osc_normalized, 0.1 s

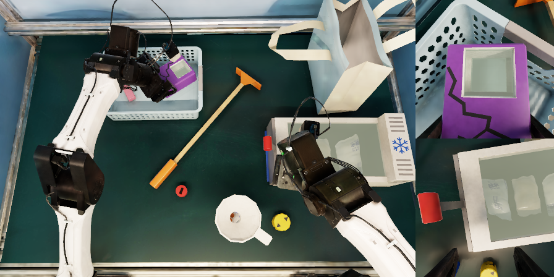R 289 -202 148, 38 -6 -92, -16 -99 0, 65. L 566 130 75, 30 -48 -82, -82 -57 3, 80. Camera 150 -1 853, 29 1 -96, 0 -100 -1

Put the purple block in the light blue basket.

[0.000, 0.000, 0.000, 0.000, 0.000, 0.000, -0.39, -0.004, 0.001, -0.016, 0.001, 0.008, 0.002, 0.15]
